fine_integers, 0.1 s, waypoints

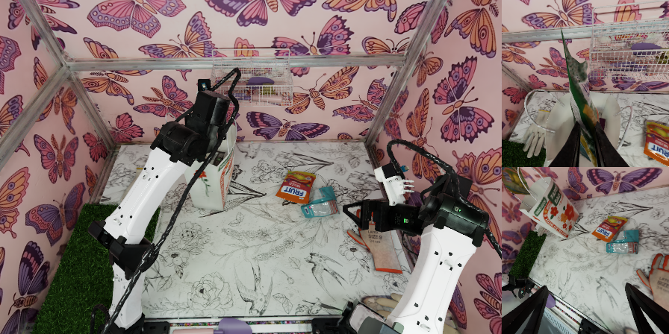R 223 -303 315, 59 52 -62, 30 -85 -42, 94. L 467 84 395, 89 11 -45, 8 -99 -9, 17. Camera -112 -30 898, 63 -1 -78, -2 -100 0
22258,-30321,31452,-24266,-1812,-9471,9380,46651,8395,39522,-25837,-271,-15757,1674

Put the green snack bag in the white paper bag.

22196,-30193,31499,-24298,-1784,-9505,9380,48144,8585,37032,-27129,-399,-15321,1067
